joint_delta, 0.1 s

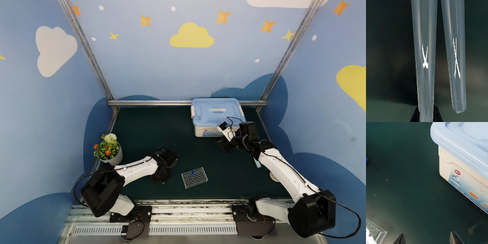R joints 14 70 54 -30 -24 -22, 312 -157 198, 52 56 -65, 72 -70 -2, 43. L joints -41 84 42 -45 -1 -55, 168 159 22, 3 0 -100, 24 -97 1, 13. Camera -119 50 884, 64 -1 -77, -1 -100 0

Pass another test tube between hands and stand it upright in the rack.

R547612580465380530501 L441382496499415557487
